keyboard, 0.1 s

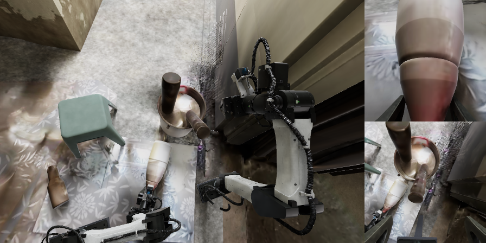R 264 504 287, -14 89 44, 95 -1 31, 94. L -27 1094 0, 17 58 80, 98 1 -22, 57. Camera 1149, 14 91 38, 99 -15 0

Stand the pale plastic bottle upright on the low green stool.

L> r13 x41
